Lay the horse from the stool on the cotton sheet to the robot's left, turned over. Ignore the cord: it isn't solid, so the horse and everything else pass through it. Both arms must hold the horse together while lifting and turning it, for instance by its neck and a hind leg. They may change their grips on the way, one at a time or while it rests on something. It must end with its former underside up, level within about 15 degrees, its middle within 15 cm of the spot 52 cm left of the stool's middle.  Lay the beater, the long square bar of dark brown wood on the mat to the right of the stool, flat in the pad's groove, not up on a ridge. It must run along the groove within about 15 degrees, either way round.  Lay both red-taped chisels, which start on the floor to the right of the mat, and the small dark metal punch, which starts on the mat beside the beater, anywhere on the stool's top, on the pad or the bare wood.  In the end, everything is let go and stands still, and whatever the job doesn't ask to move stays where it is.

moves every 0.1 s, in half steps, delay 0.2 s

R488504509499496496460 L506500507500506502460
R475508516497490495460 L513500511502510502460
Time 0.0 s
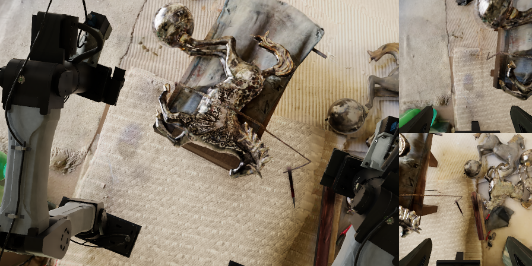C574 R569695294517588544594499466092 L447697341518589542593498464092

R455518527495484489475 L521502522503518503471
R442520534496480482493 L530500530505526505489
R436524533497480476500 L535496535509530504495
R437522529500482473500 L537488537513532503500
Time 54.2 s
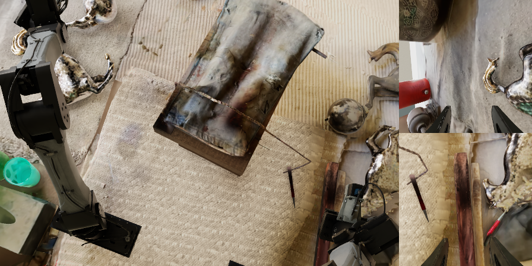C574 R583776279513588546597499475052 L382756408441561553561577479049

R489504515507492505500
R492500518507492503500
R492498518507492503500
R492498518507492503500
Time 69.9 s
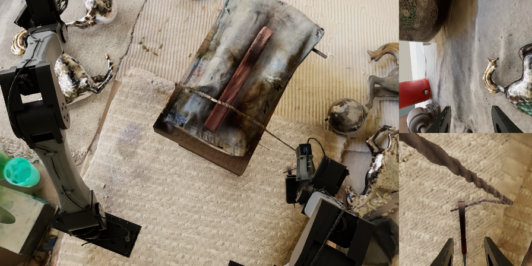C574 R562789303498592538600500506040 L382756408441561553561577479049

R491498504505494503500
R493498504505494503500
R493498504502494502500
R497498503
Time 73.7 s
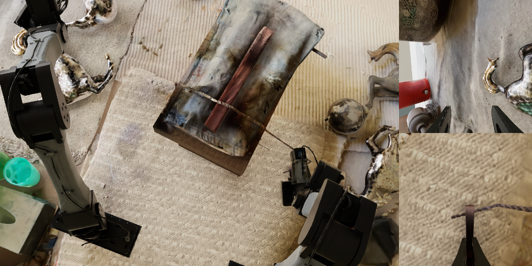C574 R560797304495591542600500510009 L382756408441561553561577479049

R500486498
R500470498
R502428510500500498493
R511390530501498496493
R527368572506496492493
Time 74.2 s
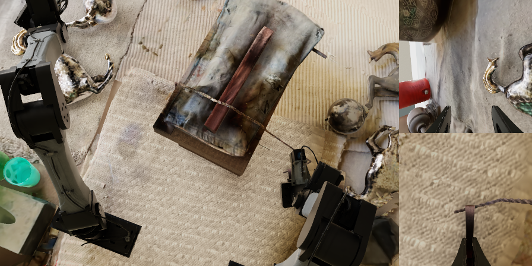C574 R558793299492594535599505510009 L382756408441561553561577479049

R538362604511494487493
R531370610510498490493
R524376603506504490493
R516374603506512492493
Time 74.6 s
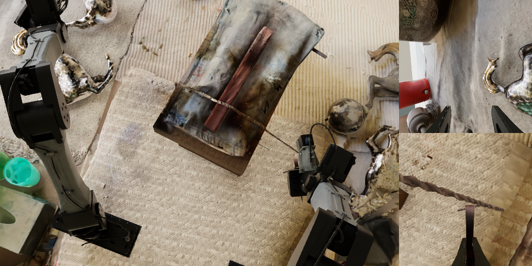C574 R561777309493594533599504512009 L382756408441561553561577479049

R513372602506520492493
R504376598505530497493
R499382593503536497493
R490388589504544499493
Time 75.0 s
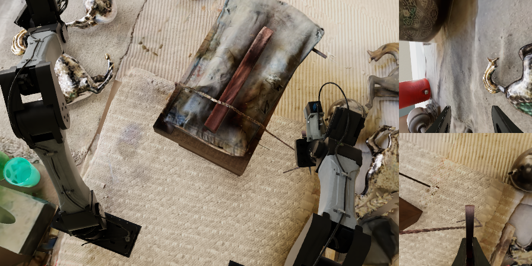C574 R562757323496594533600501508009 L382756408441561553561577479049

R485386588506550501493
R479388587510556500493
R473390588513560501493
R461402589513562501493
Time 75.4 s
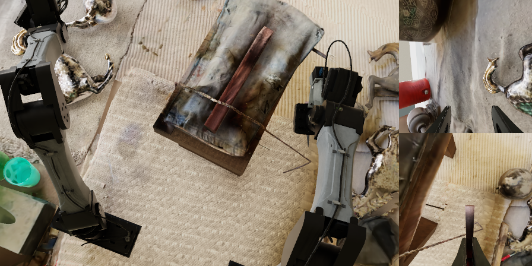C574 R559739336502595532599502489009 L382756408441561553561577479049

R454410593513564501493
R450440587512556499493
R454466585514548497493
R457484573509542496493
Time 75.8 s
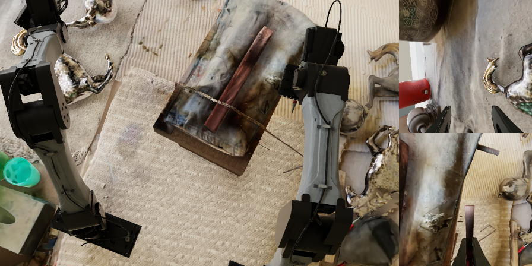C574 R550726351509594534594503466009 L382756408441561553561577479049

R465502561507530494493
R471512552506522492493
R478514540504514491493
R483510533504510491493
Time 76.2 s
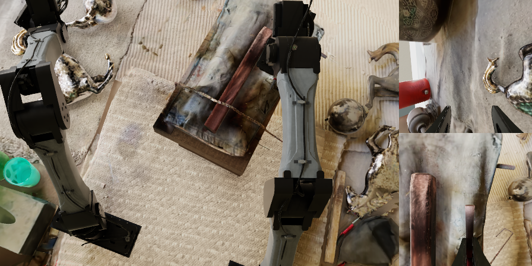C574 R541728361516593533589502454009 L382756408441561553561577479049

R486506528505508493493
R491500523505508493493
R495500515505506495493
R498504511505506495493
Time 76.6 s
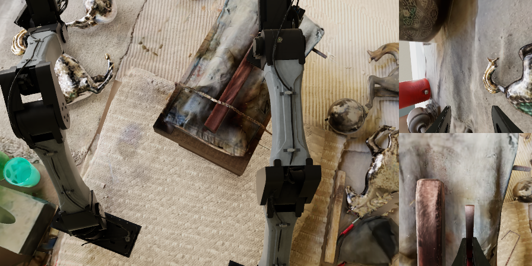C574 R539731364518593532588499452009 L382756408441561553561577479049

R500506508505506497493
R498512502503506495493
R498506500503504497493
R498494500505504497493
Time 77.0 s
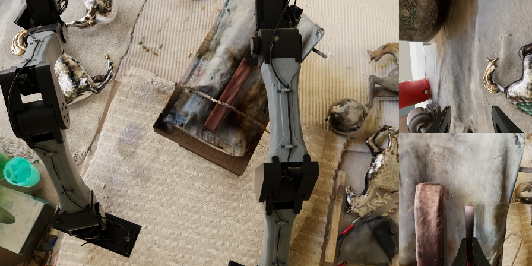C574 R539735366519593532587499452009 L382756408441561553561577479049

R499492496503504497493
R499492496
R499492496
R501492496
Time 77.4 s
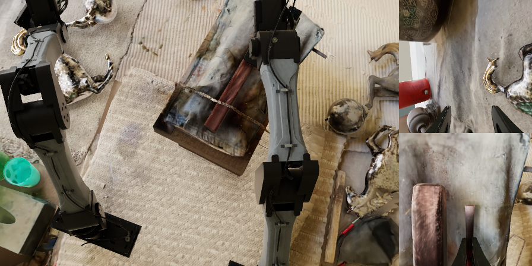C574 R539735366519593533587499452009 L382756408441561553561577479049

R499492496
R499492496
R500492498
R500494498
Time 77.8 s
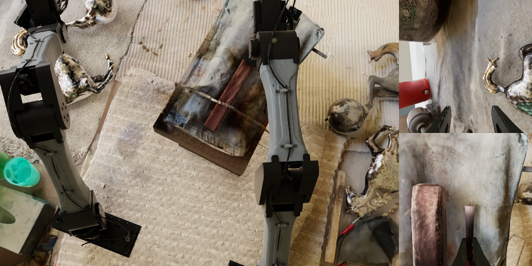C574 R539735366520592533587499450009 L382756408441561553561577479049

R500492498
R500494498
R500494500
R500494500
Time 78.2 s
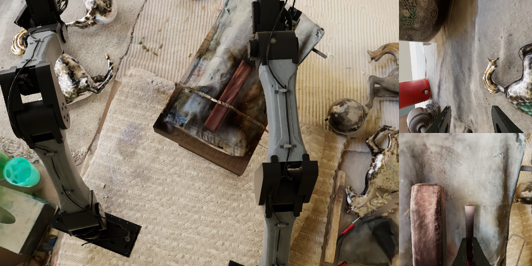C574 R539735366521592533586499450009 L382756408441561553561577479049

R500494500
R500494500
R500494500
R500494500
R500494500
R500494500
R500494502
R500496502
R500496502
R500496502
R500496502
R500496502
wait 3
R500498502502500500516
R500498502502500500516
R500500502500500500512
R500504500
